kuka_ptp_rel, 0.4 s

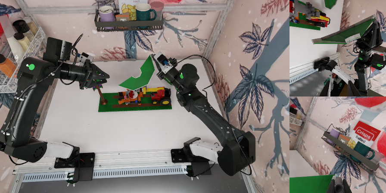R joints 23 61 50 21 -14 -27, 337 -120 408, 79 59 15, 47 -75 46, 12. L joints -22 77 104 -75 42 -54, 225 90 407, 22 -80 -55, 14 -53 83, 26. Camera -193 -48 893, 55 -3 -83, -4 -100 0

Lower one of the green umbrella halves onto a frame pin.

R: PTP_REL {A1 3.36, A2 1.73, A3 -8.43, A4 23.96, A5 -13.01, A6 -16.22}
R: GRIP(0.0)
L: PTP_REL {A1 0.06, A2 0.16, A3 0.18, A4 -0.12, A5 0.20, A6 0.46}
L: GRIP(25.0)
